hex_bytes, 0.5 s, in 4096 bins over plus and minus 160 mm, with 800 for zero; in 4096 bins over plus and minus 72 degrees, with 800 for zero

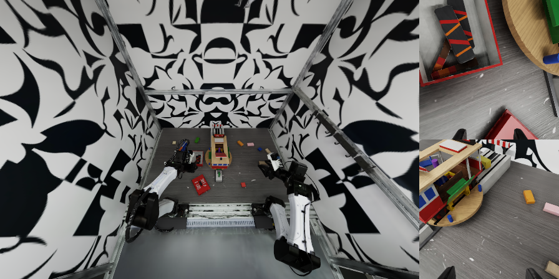R 335 663 334, -48 46 74, 84 0 54, 54. L -108 807 379, 43 82 37, 90 -35 -28, 37. Camera 904, 1 78 62, 100 -1 0

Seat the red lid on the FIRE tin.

8008008008008008006614C8A7D6EFA356EF4F799C
